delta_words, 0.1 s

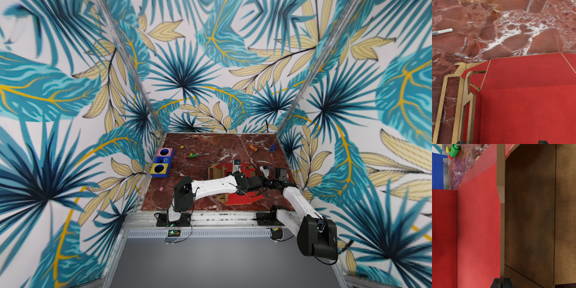R 255 785 317, -76 53 37, 57 82 0, 2. L 113 700 329, -8 66 75, 100 10 2, 50. Camera 890, 1 78 63, 100 -2 0

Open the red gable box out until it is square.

R right 7 down 4 away 6 tipaway 2 cw 1 tipright 3 close 2 L left 14 up 14 near 17 tipnear 1 tipleft 4 close 1
